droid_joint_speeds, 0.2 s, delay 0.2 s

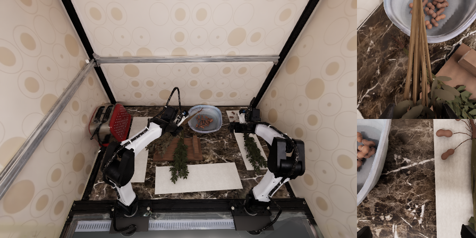R joints -6 102 68 -22 -12 -4, 450 -325 105, 58 14 -80, 5 -99 -13, 94. L joints -33 100 80 -31 2 22, 406 66 176, 52 -34 -78, -73 -65 -21, 49. Camera -127 67 896, 64 -1 -77, -1 -100 0

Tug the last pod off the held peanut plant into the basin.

[-0.56, -0.22, -0.55, 0.32, -0.21, -0.42, 0.00, -0.44, -0.21, -0.31, -0.30, -0.63, -1.54, 0.87]
